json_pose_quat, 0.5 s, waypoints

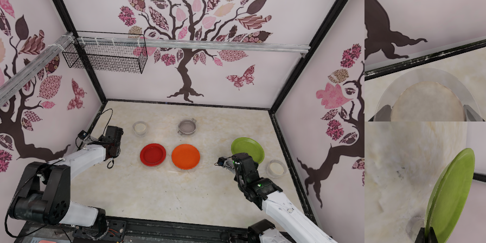R 270 -283 127, 73 -29 -62, 59 -20 79, 5. L 300 426 114, 30 81 -50, 94 -34 2, 77. Camera -83 -21 805, 65 4 -76, 7 -100 1
{"right": {"position": [0.270, -0.283, 0.127], "rotation": [0.364, 0.735, 0.518, 0.242], "gripper": 0.005}, "left": {"position": [0.300, 0.426, 0.114], "rotation": [0.279, -0.707, -0.502, -0.413], "gripper": 0.077}}

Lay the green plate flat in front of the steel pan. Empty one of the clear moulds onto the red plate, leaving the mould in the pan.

{"right": {"position": [0.282, -0.199, 0.071], "rotation": [0.301, 0.596, 0.655, 0.353], "gripper": 0.000}, "left": {"position": [0.294, 0.307, 0.118], "rotation": [0.195, -0.750, -0.580, -0.250], "gripper": 0.067}}
